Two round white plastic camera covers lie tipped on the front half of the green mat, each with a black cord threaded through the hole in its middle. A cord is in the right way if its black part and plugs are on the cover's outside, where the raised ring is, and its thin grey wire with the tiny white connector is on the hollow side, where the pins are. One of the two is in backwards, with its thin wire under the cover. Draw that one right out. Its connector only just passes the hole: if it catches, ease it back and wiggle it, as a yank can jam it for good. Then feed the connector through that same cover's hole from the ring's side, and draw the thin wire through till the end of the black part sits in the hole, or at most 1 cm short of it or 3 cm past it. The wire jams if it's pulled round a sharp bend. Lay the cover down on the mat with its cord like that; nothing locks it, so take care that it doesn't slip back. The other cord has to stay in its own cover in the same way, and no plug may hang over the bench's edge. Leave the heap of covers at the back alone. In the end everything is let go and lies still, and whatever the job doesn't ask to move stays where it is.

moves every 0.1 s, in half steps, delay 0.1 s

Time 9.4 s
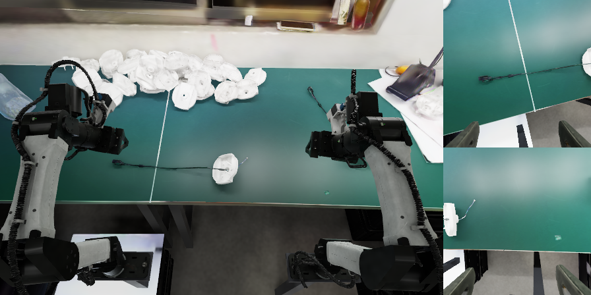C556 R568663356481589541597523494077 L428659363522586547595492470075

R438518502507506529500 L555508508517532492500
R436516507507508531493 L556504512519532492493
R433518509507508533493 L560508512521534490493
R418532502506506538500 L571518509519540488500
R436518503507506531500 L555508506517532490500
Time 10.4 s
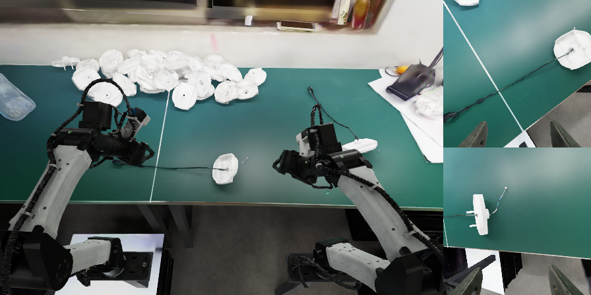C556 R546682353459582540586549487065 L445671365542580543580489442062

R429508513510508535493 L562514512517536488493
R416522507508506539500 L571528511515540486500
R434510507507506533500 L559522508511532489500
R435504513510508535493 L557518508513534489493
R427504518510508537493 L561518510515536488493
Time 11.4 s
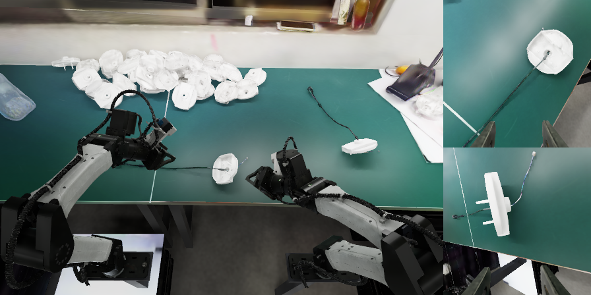C556 R522700351438566542565573481046 L464683369562572532555490417043

R439508514507508531500 L556522500511532489500
R460480522513508525500 L562524500513536487492
R475456529516508520500 L573526503516542484492
R484464524514504515500 L570528501514542484500
R489476513509502509500 L572536499512544485493
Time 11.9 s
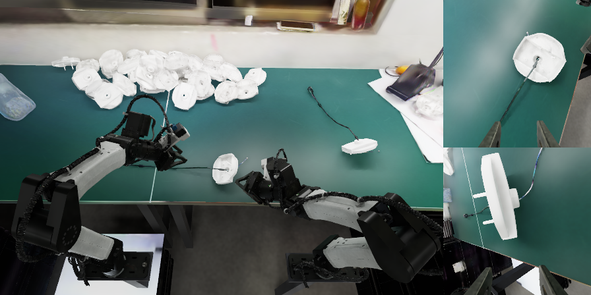C556 R516701352433559544557580480046 L474691370570568522538491408034

R493482509507502505500 L570528499514542484493
R493486509505502506500 L570524499514542484500
R495488507504502504500 L554508500512532485500
R494490505 L549496505514528484493
R496494502 L547488509514526484493
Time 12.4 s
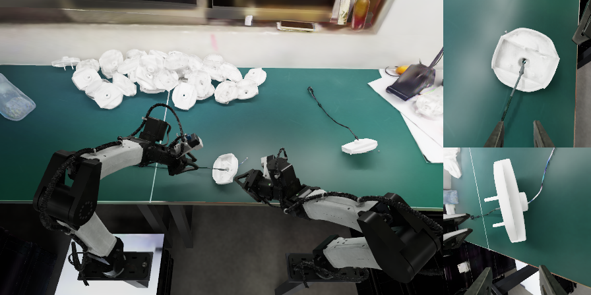C556 R515700353432557546555581481046 L481699369574566512523492403026

L549490509514526484500
L547492505513526487500
L541490504511522487500
L537488504509522487500
L537488504509520487500
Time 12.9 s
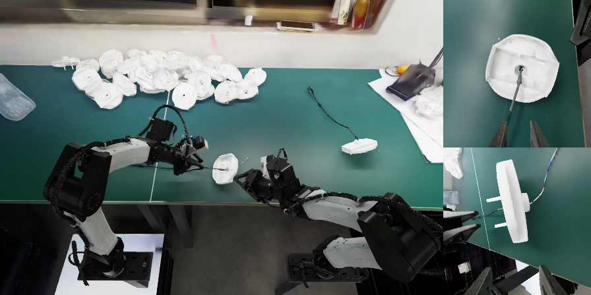C556 R515700353432557546555581481046 L487702370577563508513495401023

L534490502509520487500
L534492500507520489500
L530488499507516489500
L524484502505514489500
L520482498505512489500
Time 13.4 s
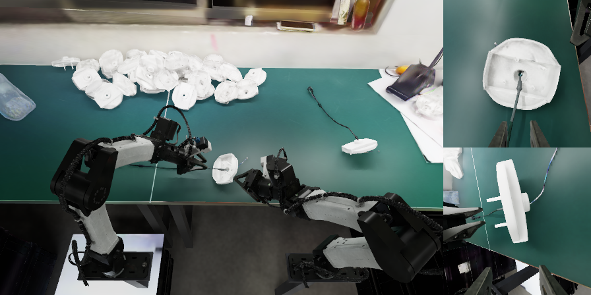C556 R515700353432557546555581481046 L489703371578562505509497400023

L520482498503510490500
L518484498503510490500
L518484498503510492500
L516486498503508492500
L512492499502506496500
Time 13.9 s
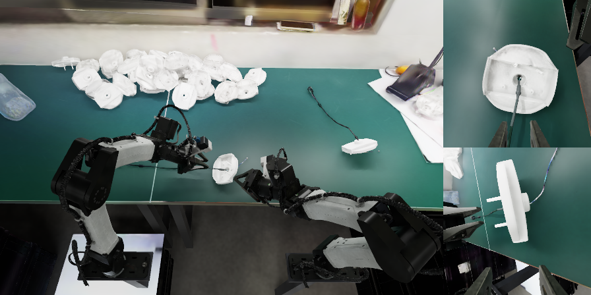C556 R515700353432557546555581481046 L491701371580560504506498400023

L506496497
hold
hold
hold
L498504498
L498504498
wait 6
R481520510508496501500 L504520502499506494500
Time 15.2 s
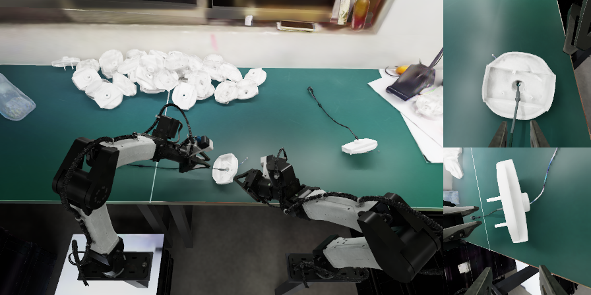C556 R515700353432557546555581481046 L491701371581558503504499400023

R462540520514494503500 L511536505499512488500
R454552525518494502500 L515542509500516484500
R457544529516498502500 L520532514504516479500
R461518534519500504500 L522514518510514479500
R464506538517500506500 L524502518512512479500
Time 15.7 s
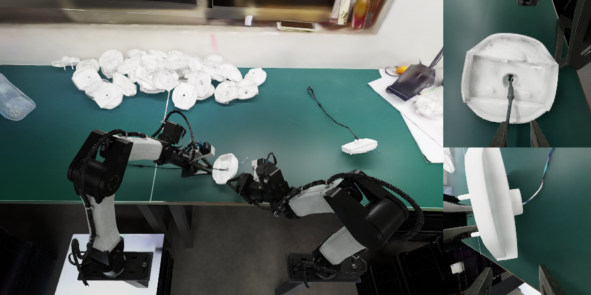C556 R507710356431556546556581486046 L494711370584554492495493400023

R469500533513500505500 L518498516512510481500
R482502522510500503500 L520498514510506485500
R493504511506500501500 L519496512509504489500
R500508504 L521496510509502491500
R502512502 L523496508507502493500
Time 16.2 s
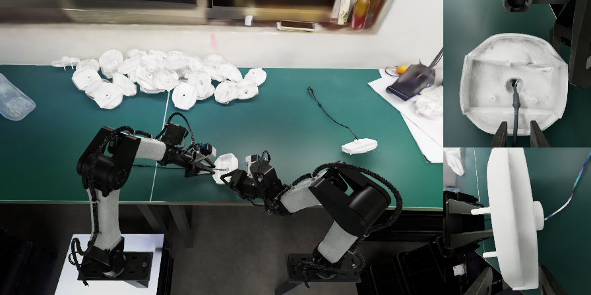C556 R504708359429552548554583489046 L497713371586551491492496400023

R502512502 L525498505505500493500
R502514502 L517498506501498494500
R498516504 L515498509
R496514504 L513500507
R496508504502500498480 L511500505500498496491
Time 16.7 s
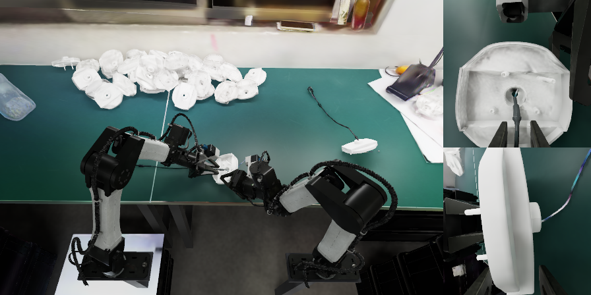C556 R504711360430553548555583489046 L500713371587549491491498400023

R494498505504500500480 L508500503500498498491
R494494505504500500489 L506500503
R496496502 L504502504
L504502504
L504502504
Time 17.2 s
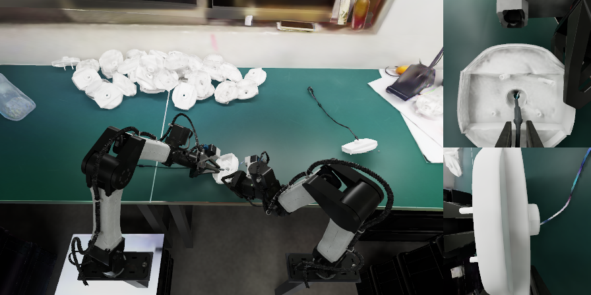C556 R504710360430552549555583489026 L500713371587549492491499400015

R498500500500498500483 L504502502500498498486
R498500500500498500483 L502500502500498498486
R500500500500500500491
R500500500500500500491
R500500500500500500491
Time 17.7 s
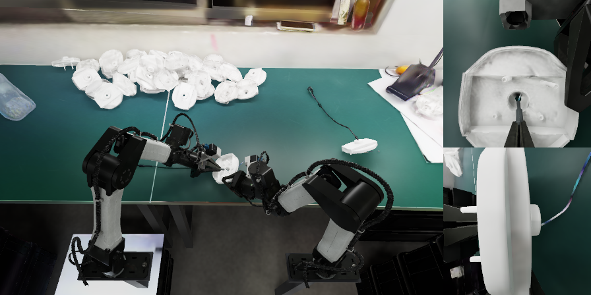C556 R504710360430552549555583490019 L501713372587548492492498400003

hold
hold
L498502498
L498502498
L498502496
L498502496
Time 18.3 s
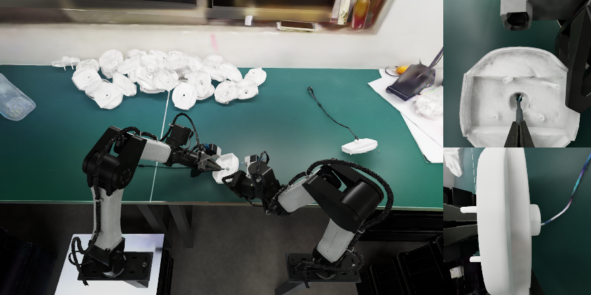C556 R504710360430552549555583490019 L501713372588548493492499400003

L498502498
hold
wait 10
R498482500500500498490 L496482498501500506499
R498464500499500494490 L494464499501500508499
R498444500499500492490 L492442499501500512498
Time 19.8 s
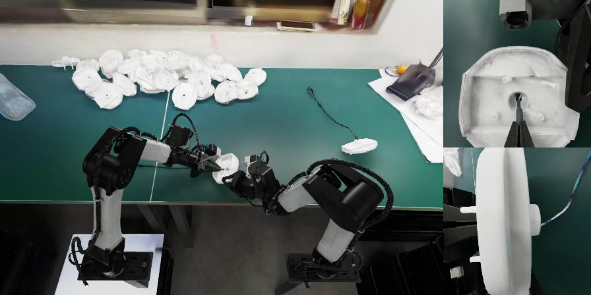C556 R503710360431554548556582489019 L501713371587548492492497400003

R498426502499500492490 L492420505505500514498
R503424508503502492490 L493412513510500515499
R503434508503502490490 L493418511512500515498
R504460502503502492490 L489440507509500513498
R506480499501502494490 L484458504507500509498
